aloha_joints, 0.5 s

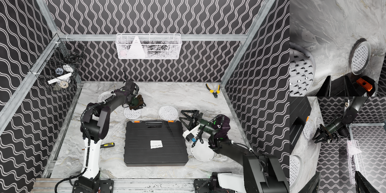R joints 3 73 21 51 -57 -91, 300 -151 208, 50 86 -1, 2 0 100, 61. L joints -19 124 95 -32 28 -36, 462 58 73, 24 -58 -78, 8 -79 61, 26. Camera -123 48 879, 64 0 -77, 0 -100 0
[-0.340, 2.169, 1.659, -0.562, 0.495, -0.632, 0.28, 0.044, 1.282, 0.365, 0.898, -1.003, -1.582, 0.64]

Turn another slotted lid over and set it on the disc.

[-0.102, 2.028, 1.552, -0.560, 0.108, -0.386, 0.28, 0.044, 1.282, 0.365, 0.898, -1.003, -1.582, 0.64]
